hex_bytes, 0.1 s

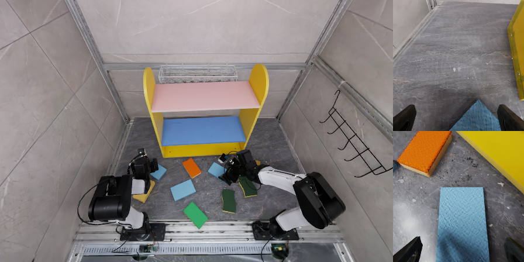R 160 834 407, -54 75 37, 56 0 83, 92. L -299 837 468, -25 53 81, 96 6 26, 92. Camera 888, 0 77 64, 100 0 0

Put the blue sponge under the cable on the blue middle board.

7CC7FB836800800800000800800800800800800000
